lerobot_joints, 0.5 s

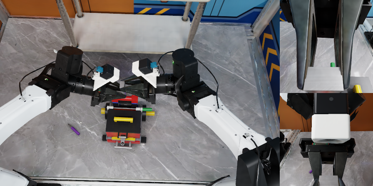R joints 25 87 58 8 -63 -20, 290 -3 248, 1 98 -17, 100 -1 0, 22. L joints -26 91 62 -11 58 35, 289 6 203, -1 -94 -34, -100 0 1, 22. Camera -43 -40 890, 43 -1 -90, 2 -100 2
{"right_j1.pos": 24.8, "right_j2.pos": 87.1, "right_j3.pos": 57.7, "right_j4.pos": 7.7, "right_j5.pos": -62.9, "right_j6.pos": -19.8, "right_grip.pos": 23, "left_j1.pos": -25.5, "left_j2.pos": 90.6, "left_j3.pos": 61.6, "left_j4.pos": -11.4, "left_j5.pos": 58.2, "left_j6.pos": 34.7, "left_grip.pos": 23}

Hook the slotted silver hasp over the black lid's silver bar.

{"right_j1.pos": 24.4, "right_j2.pos": 86.9, "right_j3.pos": 57.7, "right_j4.pos": 7.3, "right_j5.pos": -63.4, "right_j6.pos": -20.2, "right_grip.pos": 37, "left_j1.pos": -25.3, "left_j2.pos": 90.5, "left_j3.pos": 61.8, "left_j4.pos": -11.9, "left_j5.pos": 58.3, "left_j6.pos": 35.0, "left_grip.pos": 10}
